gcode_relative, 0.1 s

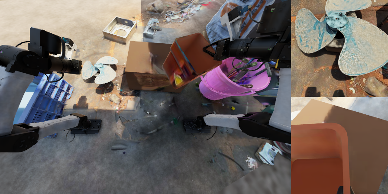R 266 -264 432, 66 46 -59, 48 -87 -14, 4. L 264 348 291, 58 -1 -82, -10 -99 -6, 0. Camera -84 16 710, 39 -5 -92, -1 -100 5

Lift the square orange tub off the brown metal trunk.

T1 G91 G1 X-13.7 Y1.6 Z-6.3 A0.7 B0.5 C1.3 S0.0
T2 G91 G1 X-1.0 Y-12.5 Z-3.6 A-0.1 B-1.7 C-0.6 S0.0
